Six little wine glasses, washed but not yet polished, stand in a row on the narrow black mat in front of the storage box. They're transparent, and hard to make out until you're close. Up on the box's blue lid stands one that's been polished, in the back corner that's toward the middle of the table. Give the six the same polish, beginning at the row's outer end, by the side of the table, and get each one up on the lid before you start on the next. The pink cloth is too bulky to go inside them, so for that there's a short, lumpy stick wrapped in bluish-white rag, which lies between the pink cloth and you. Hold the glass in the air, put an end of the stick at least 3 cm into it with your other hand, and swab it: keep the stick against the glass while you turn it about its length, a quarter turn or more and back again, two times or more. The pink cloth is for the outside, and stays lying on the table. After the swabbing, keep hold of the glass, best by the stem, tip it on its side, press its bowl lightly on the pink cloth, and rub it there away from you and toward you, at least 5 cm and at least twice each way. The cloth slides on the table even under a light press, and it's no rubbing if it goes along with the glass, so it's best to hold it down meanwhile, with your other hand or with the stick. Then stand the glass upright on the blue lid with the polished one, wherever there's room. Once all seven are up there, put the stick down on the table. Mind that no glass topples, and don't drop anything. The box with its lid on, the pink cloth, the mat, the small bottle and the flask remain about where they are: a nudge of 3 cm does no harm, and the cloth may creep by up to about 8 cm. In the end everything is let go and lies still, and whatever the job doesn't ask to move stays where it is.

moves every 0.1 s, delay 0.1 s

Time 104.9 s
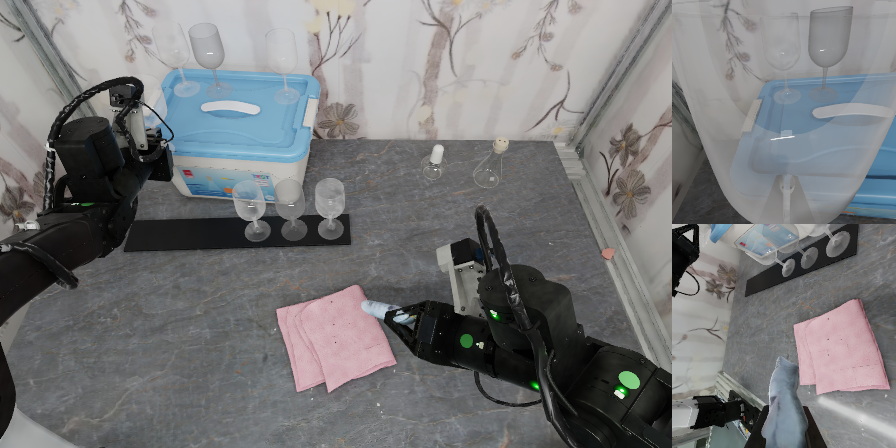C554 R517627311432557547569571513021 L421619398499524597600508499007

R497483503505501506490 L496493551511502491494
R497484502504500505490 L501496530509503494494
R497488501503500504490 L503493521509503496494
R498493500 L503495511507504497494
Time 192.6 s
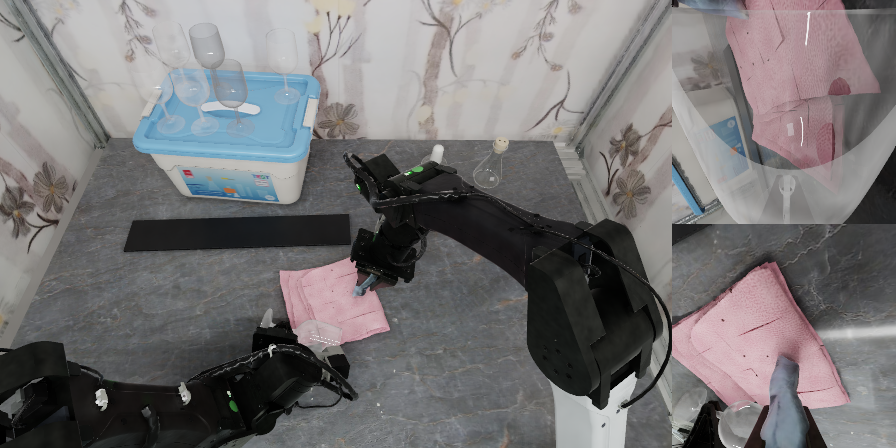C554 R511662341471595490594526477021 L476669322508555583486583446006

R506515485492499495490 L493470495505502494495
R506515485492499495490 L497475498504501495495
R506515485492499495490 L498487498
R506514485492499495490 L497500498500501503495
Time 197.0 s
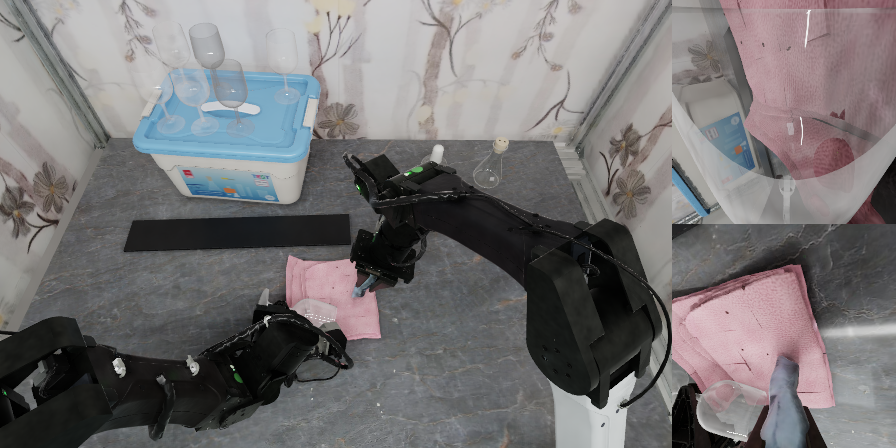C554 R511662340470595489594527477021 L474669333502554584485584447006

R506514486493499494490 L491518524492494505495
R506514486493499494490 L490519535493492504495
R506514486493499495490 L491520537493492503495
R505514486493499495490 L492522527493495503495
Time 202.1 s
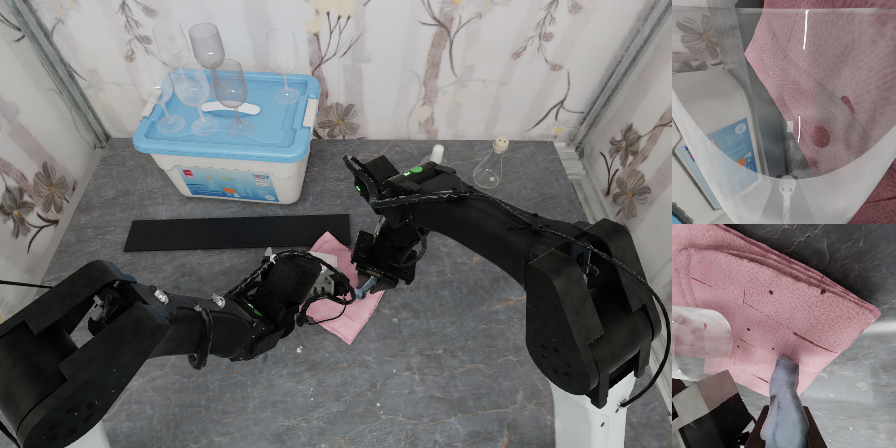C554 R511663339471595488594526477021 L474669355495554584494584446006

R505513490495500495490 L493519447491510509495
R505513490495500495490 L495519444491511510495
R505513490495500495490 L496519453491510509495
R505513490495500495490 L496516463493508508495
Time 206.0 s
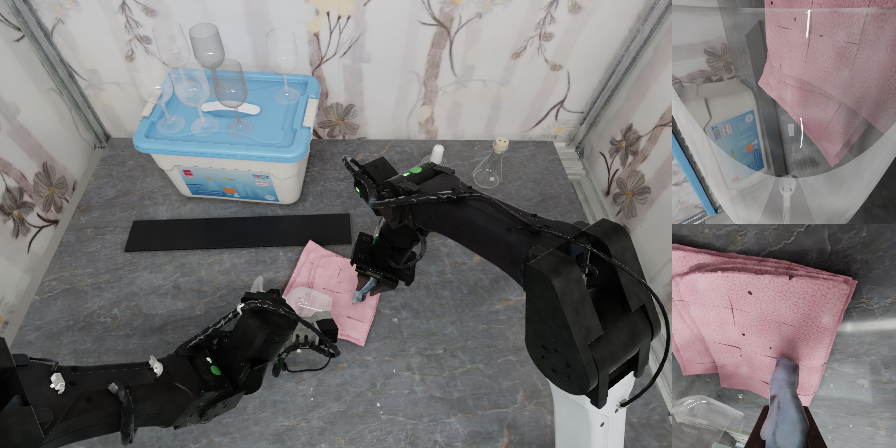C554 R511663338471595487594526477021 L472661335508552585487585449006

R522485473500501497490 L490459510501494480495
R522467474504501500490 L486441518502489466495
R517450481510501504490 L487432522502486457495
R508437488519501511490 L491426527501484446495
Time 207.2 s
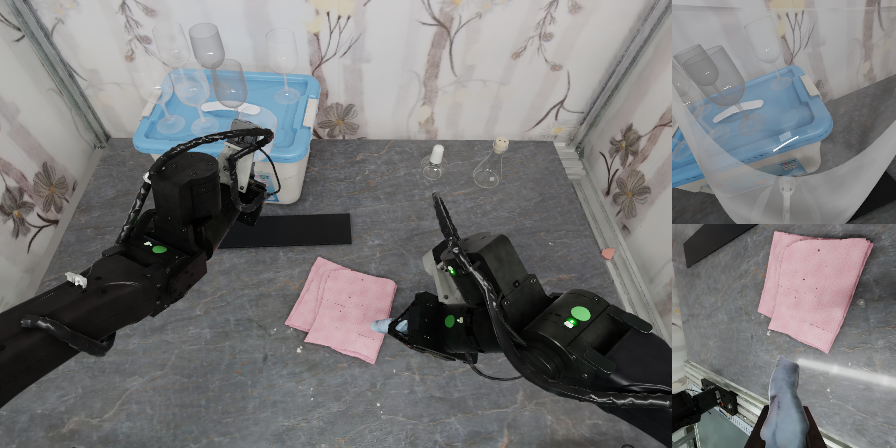C554 R519636309440573532578563503021 L467617378517528594595522476006

R488450506527504523490 L512482588506496475495
R490458511519504517490 L509490570506497481495
R492465511514504513490 L506499554506498486495
R494469511510503511490 L503503532505499490495
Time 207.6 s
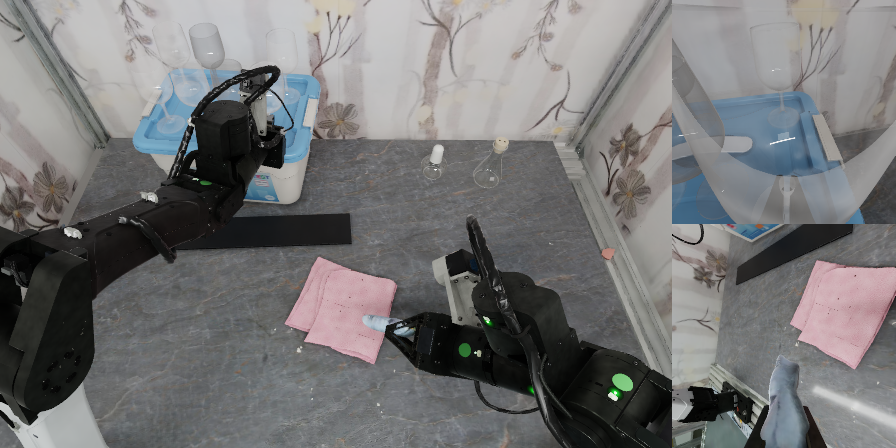C554 R517631308433560543570570512021 L471620403517524596598505481006

R495472509509503510490 L501500521505500493495
R495473508508502509490 L499495512505500495495
R496474507508502509490 L498498508504500496495
R496476506508502508490 L497498507503500497495
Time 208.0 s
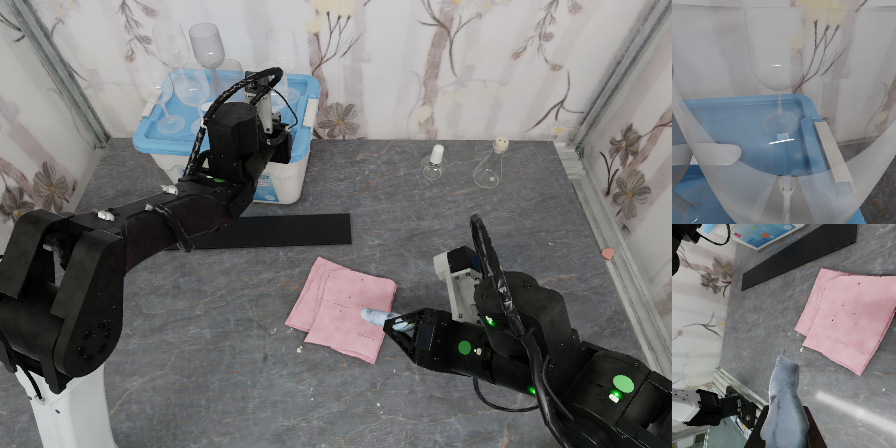C554 R517629309432558545569571513021 L472623406518521596598502481006

R497481505506501506490 L496498505502500498495
R497489504504501504490 L496498504
R498496502 L496498504
L496498504
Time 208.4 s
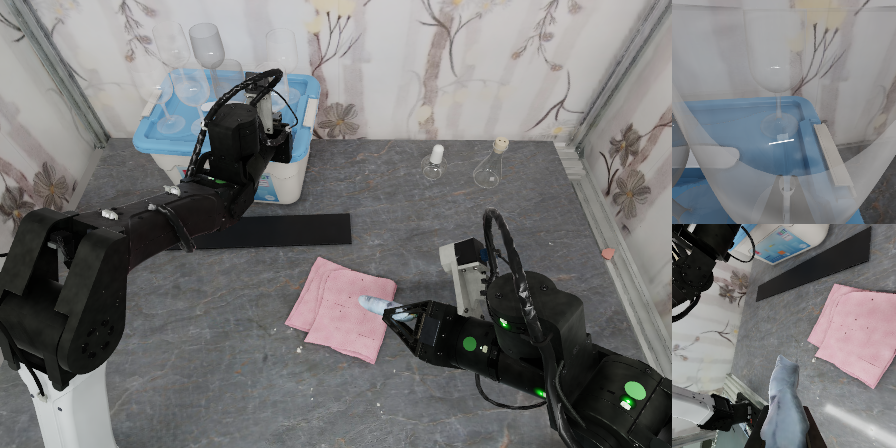C554 R516623311429550550564575516021 L472623407519520596598501481006

L496498504
R500502499 L496498504
R500502499 L497498503
R500502499 L498498502
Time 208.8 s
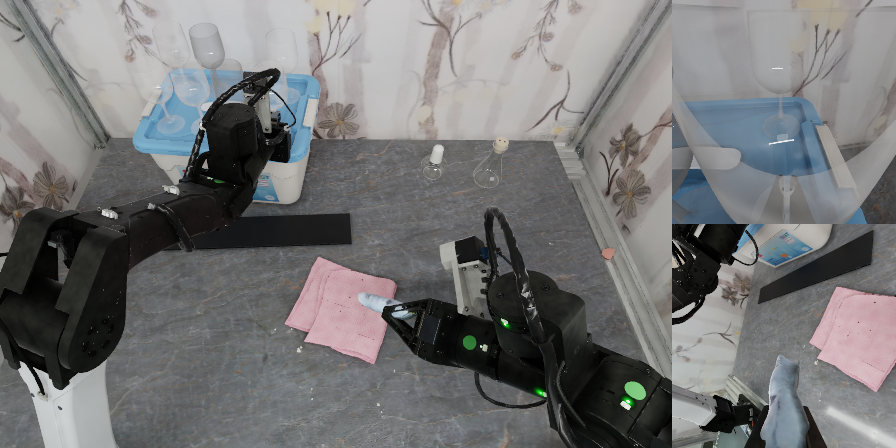C554 R516623311429550550564575516021 L472623407519519596598500481006

R500502499 L499498501
R500502499 L500498501
R501502499 L500498501
R501502500 L500498500
hold
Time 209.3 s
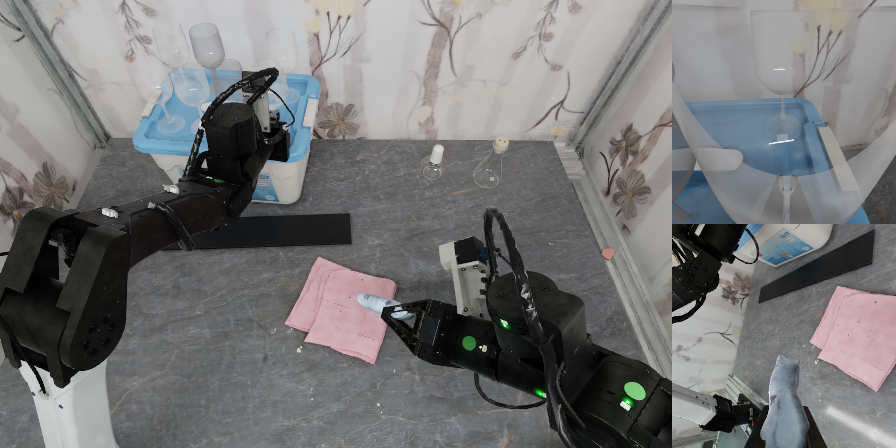C554 R516623311429550550564575517021 L471623408519519596598500481006

R501502500
R501502500
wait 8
L500502500
L500506500
L500505500500500500525
L500505500500500500525
L500505499500500500518
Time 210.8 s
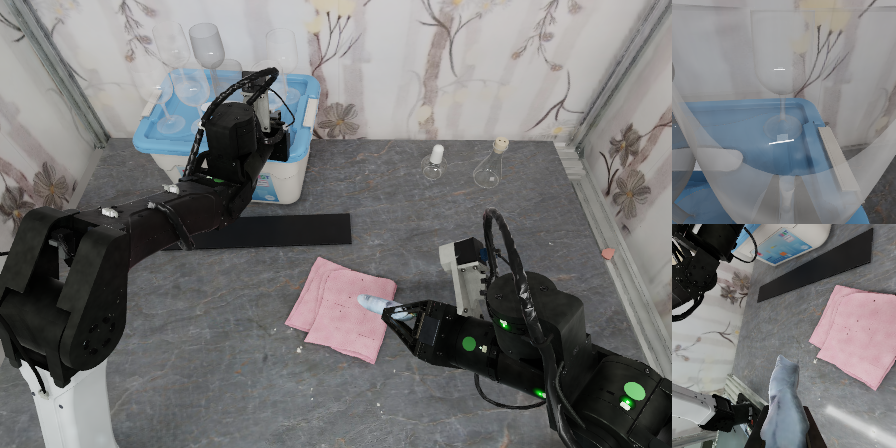C554 R516623311429550549564575516021 L471623408519519596598500481029

L500505500
L500505500
L500505500
L500503499
L500501499
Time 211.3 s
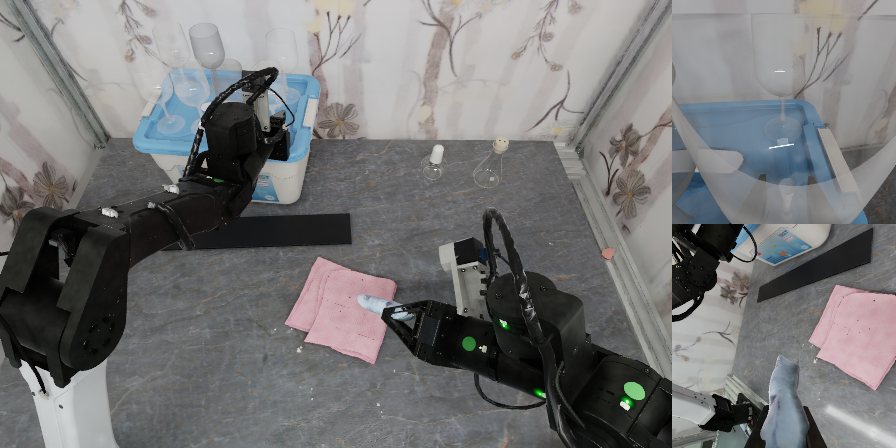C554 R516624311429550549564575516021 L471623408519518597598500481029

R503502504501500498490 L499500494
R506505508503501497490 L498498489
R514511518507503493490 L495494475
R520516527511504489490 L494485464
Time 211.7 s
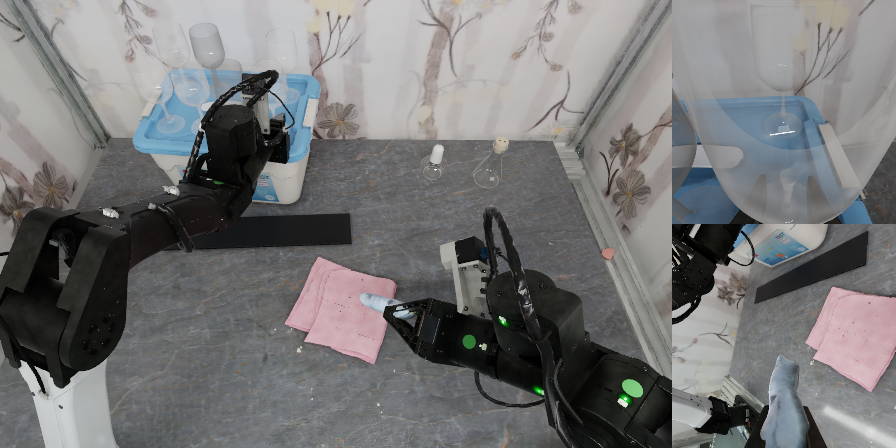C554 R518626313432552551567573516021 L470626406519521596598500481029

R529522541517505485490 L492470449
R535524551522506481490 L490460441504500498500
R538524557525507480490 L488461428502499499500
R537519558528506479490 L486468421500499500500
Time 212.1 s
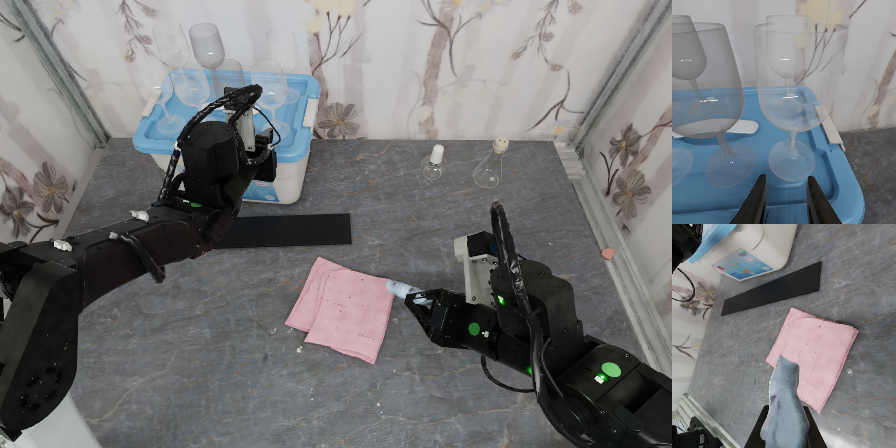C554 R530638325447558562581557516021 L466617388519519596598500481029

R533512556528505481490 L482485419495499501500
R530506554528504482490 L478501419490499502500
R527500551528504484490 L478514431486498503500
R525498549527504485490 L481522441485499504500
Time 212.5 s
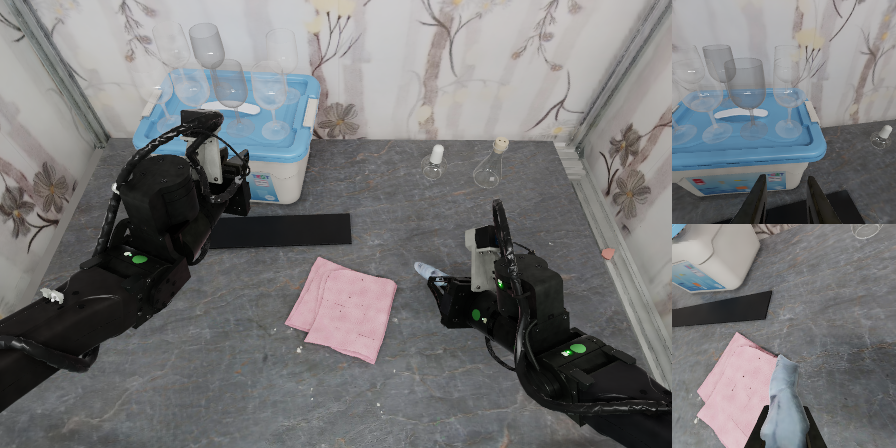C554 R541649339462556574591536520021 L460608363520520596598498480029

R524496546526504486490 L487524458486499504500
R524495545525504486490 L490527469487499504500
R523494543524504487490 L494524481489499504500
R522494541523504488490 L496520488492499503500
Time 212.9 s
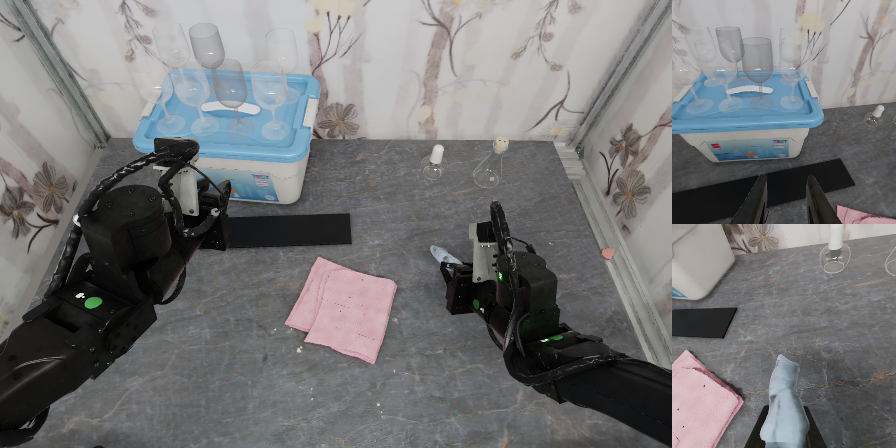C554 R549656350473550582596519521021 L457611353519528594598498481029

R520497538522504489490 L498515492494499503500
R519500536521504490490 L498511494496499502500
R515505533519503492490 L498508494497499502500
R513507532518503494490 L498508495497499502500
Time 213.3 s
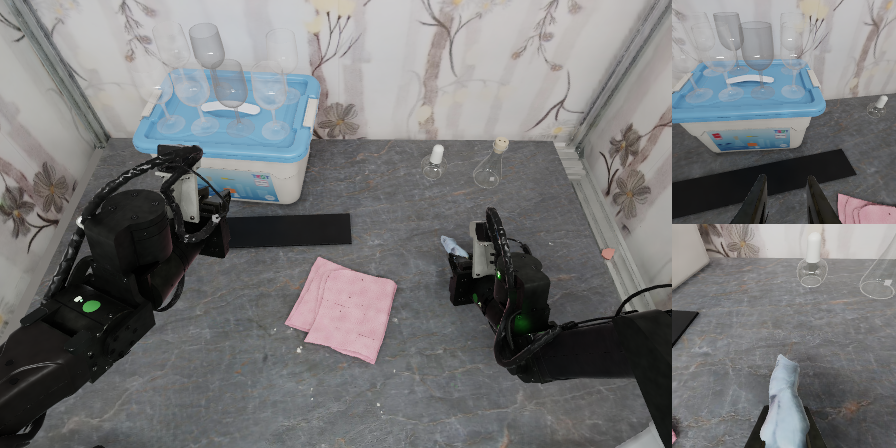C554 R555665358480544588598506519021 L457613352518530594598499481029

R508504530517502496490 L499506496
R504500529516502498490 L499504497
R502494524514502500490 L499502498
R502498517510502500490
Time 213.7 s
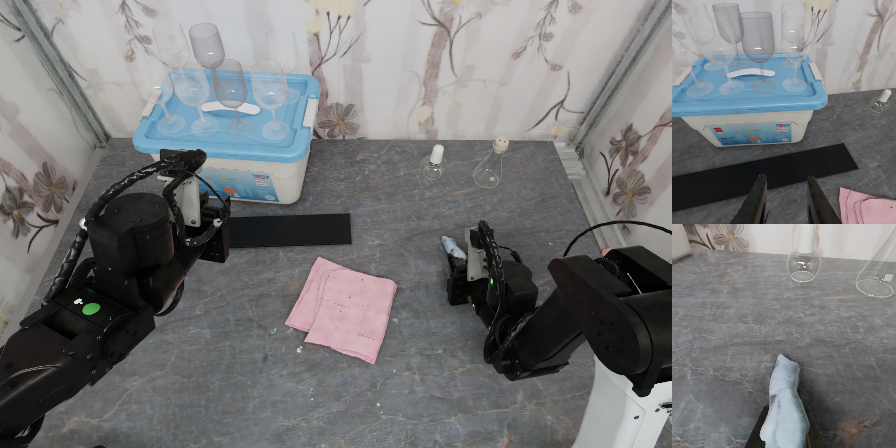C554 R556672364482537591598500519021 L456615351517533593598500482029

R503496511507502500490
R503495509505501500490
R504495507504501500490
R503495507504501500490
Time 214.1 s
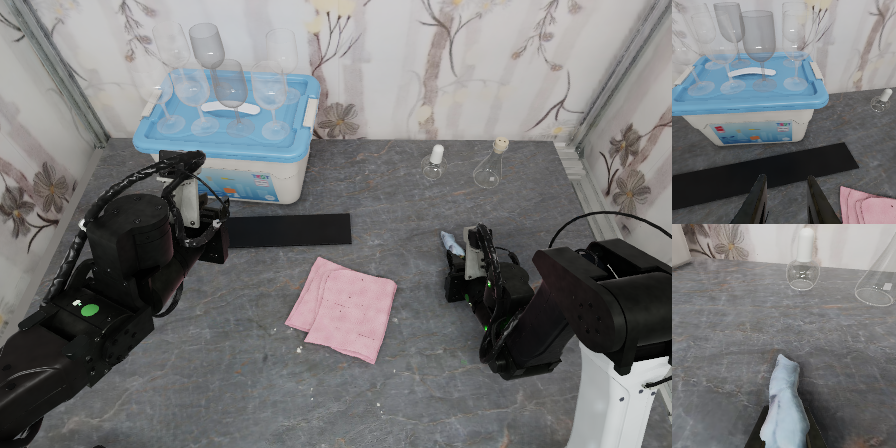C554 R556672365483534592598500519021 L456615351517533593598500482029

R502496506503501500490
R502495506503501500490
R502495505
R502497504
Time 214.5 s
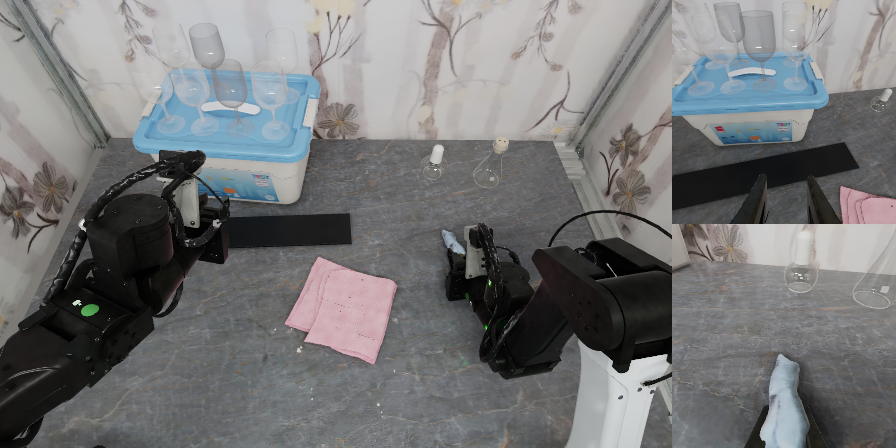C554 R557672366483532593598499518021 L456615351517533593598500482029

R501498502
hold
hold
R500499500500500500530
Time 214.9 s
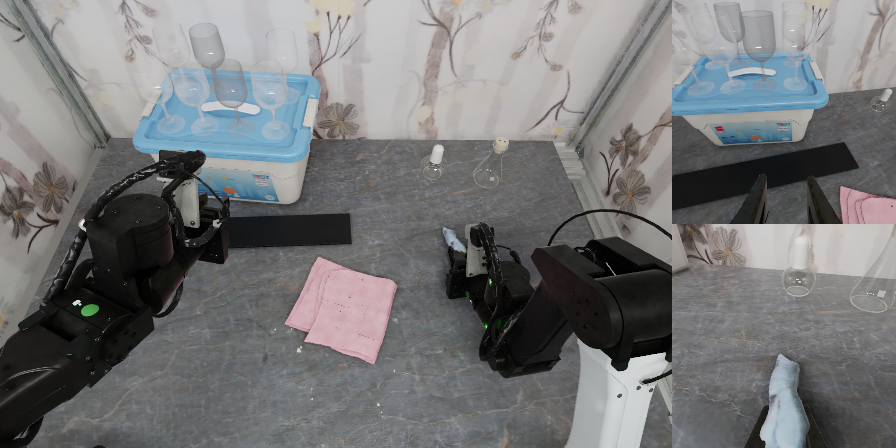C554 R557671367483531593598499518021 L456615351517533593598500482029

R500499500500500500530
R500500500500500500524
hold
hold
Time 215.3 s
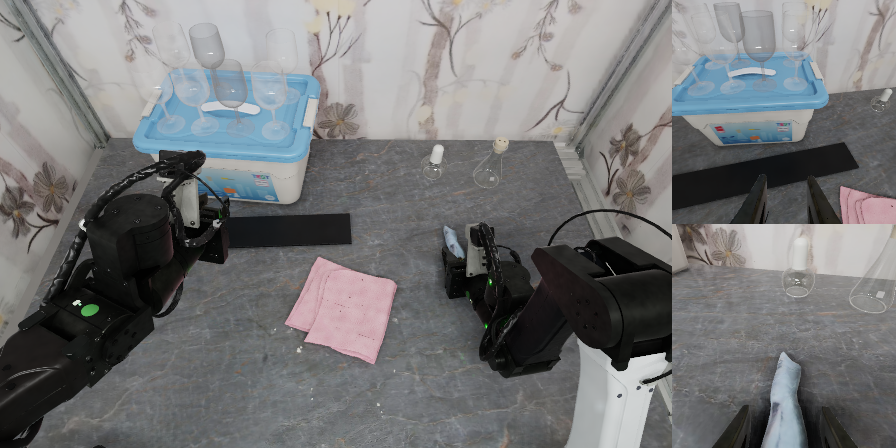C554 R557671367484531594598499518049 L456615351517533593598500482029

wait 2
R500496498
R500491497
R501480492
R502469488
R503465481497500499500
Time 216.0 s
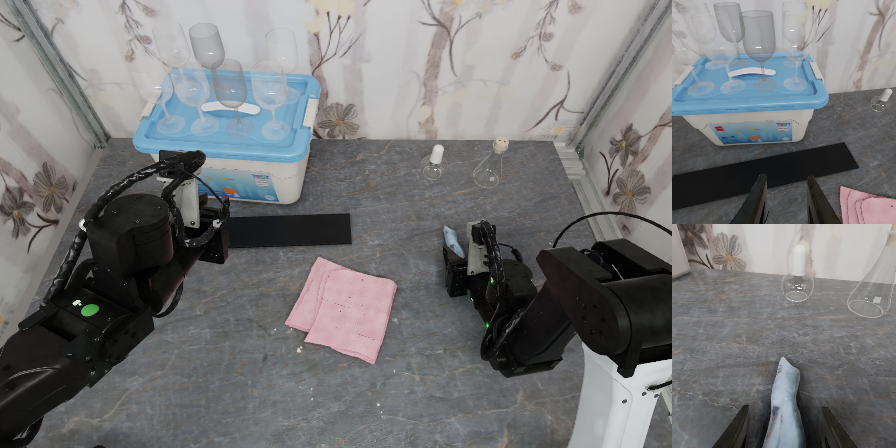C554 R557666366483529594598499518049 L456615351517533593598500482029

R504469476494500499500
R505481471490500498500
R505492468487500498500
R506501467485500497500
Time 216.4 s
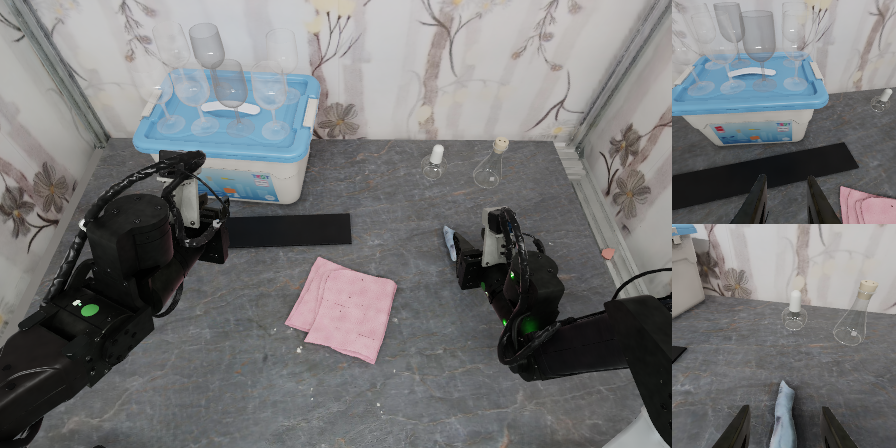C554 R558650361484527595598499517049 L456615351517533593598500482029

R506505467484500497500
R505506467484500497500
R505506468484500497500
R505510471485500498500
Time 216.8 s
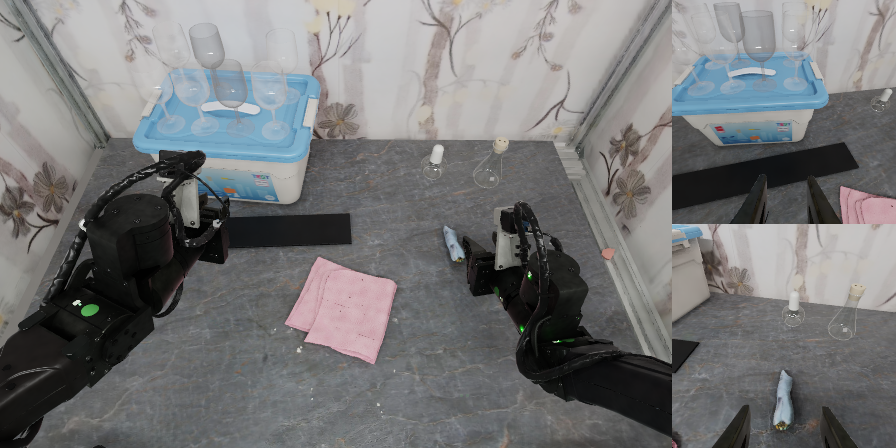C554 R560643354484533593599499517049 L456615351517533593598500482029

R504512475486500498500
R502516482488500498500
R501515487491500499500
R500511492494500499500
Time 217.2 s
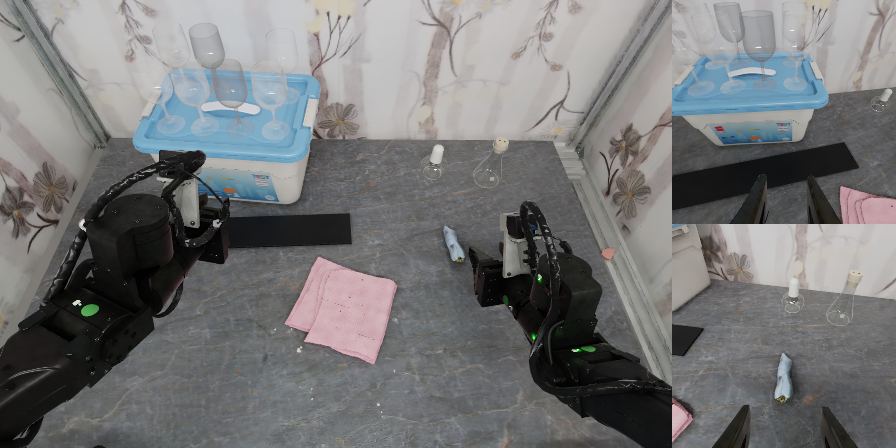C554 R561645349485541590599499517049 L456615351517533593598500482029

R500507494496500500500
R500504495
R500503495
R499502496
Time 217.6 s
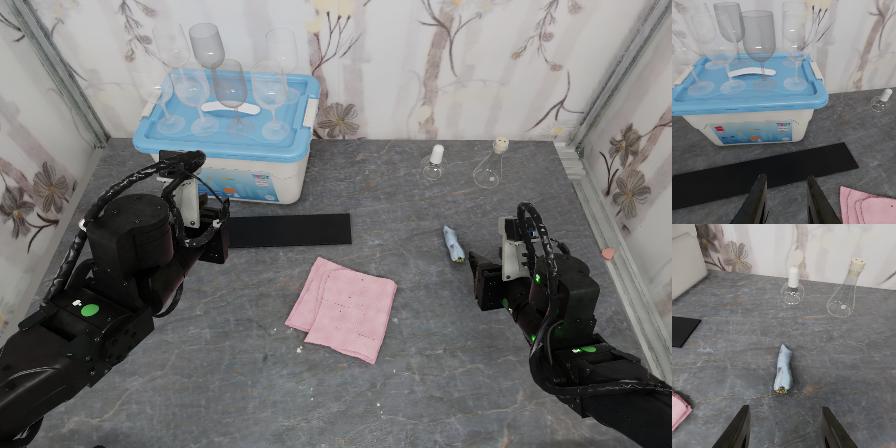C554 R561646348485543589599499517049 L456615351517533593598500482029

R499501497
R500502498
R500502499
hold
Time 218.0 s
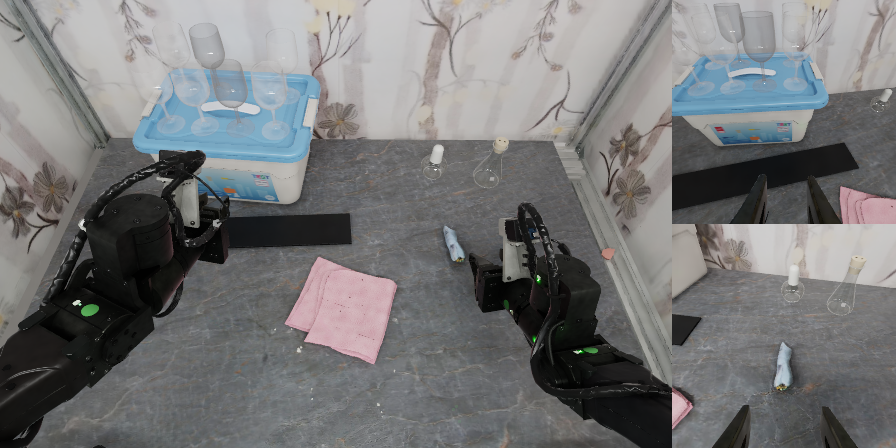C554 R561646348485544589599499517049 L456615351517533593598500482029

hold
hold
hold
hold
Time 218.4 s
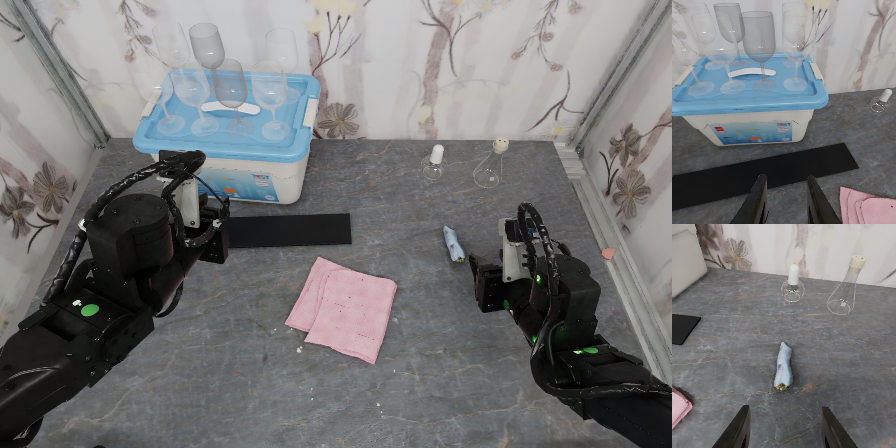C554 R561646347485544589599499517049 L456615351517533593598500482029

hold
hold
hold
hold
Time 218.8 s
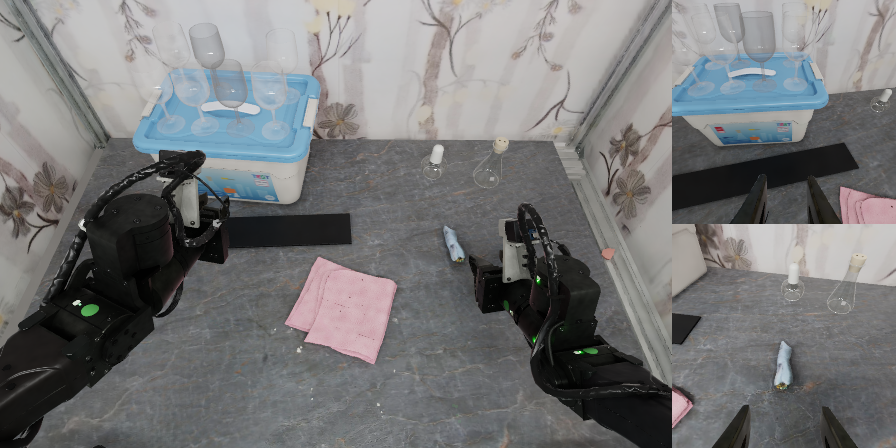C554 R561647347485544588599499517049 L456615351517533593598500482029

hold
hold
hold
hold
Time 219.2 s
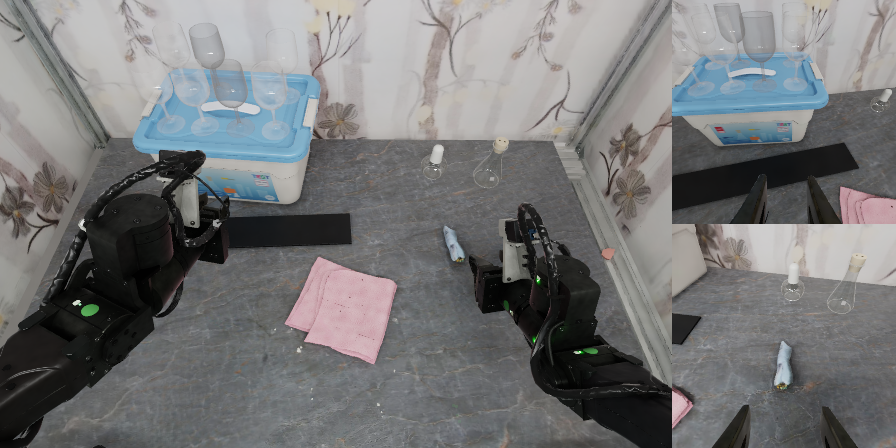C554 R561647347485544588599499517049 L456615351517533593598500482029

done
